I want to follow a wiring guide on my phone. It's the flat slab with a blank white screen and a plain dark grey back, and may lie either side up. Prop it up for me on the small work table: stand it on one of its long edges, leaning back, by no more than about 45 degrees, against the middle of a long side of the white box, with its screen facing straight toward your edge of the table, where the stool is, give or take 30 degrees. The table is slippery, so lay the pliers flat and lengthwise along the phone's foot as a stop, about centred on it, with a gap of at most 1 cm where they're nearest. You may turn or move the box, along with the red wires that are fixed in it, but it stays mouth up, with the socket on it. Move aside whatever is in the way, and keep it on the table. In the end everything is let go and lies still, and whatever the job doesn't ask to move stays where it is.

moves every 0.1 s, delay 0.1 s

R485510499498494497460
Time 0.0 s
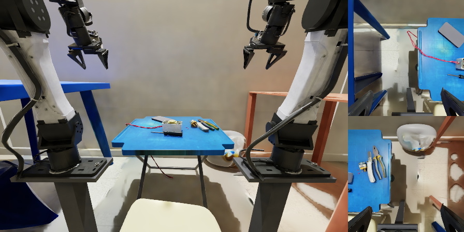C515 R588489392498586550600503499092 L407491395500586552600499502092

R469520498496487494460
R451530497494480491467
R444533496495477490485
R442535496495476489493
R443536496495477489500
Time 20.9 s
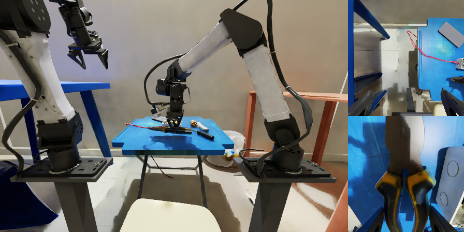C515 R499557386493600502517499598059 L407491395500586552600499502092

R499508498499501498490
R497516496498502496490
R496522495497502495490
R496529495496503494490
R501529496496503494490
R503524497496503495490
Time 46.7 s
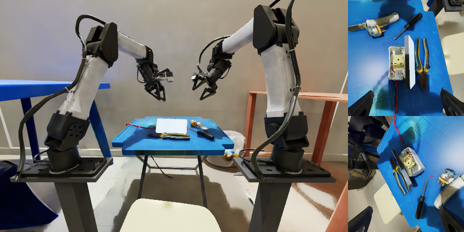C515 R527520408432573490554558561091 L481529409552582475483481403091

hold
hold
hold
hold
hold
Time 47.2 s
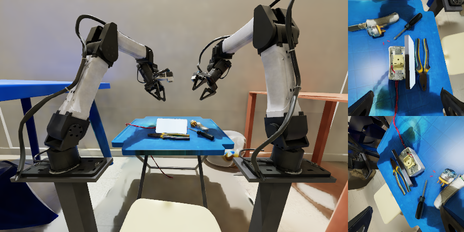C515 R527520408432573490554558561091 L481529409552582475483481403091

hold
hold
hold
hold
hold
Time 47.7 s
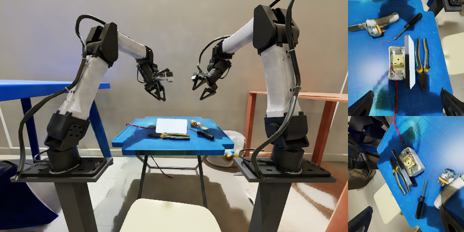C515 R527520408432573490554558561091 L481529409552582475483481403091

done
